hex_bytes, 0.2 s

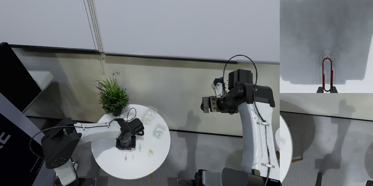R 345 495 390, 1 87 49, 100 -1 -1, 92. L -65 772 316, 3 100 8, 100 -2 -2, 9. Camera 806, 1 72 70, 100 -1 0

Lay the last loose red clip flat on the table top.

8008008008008008000007FD8077FD7FB7FF806F44
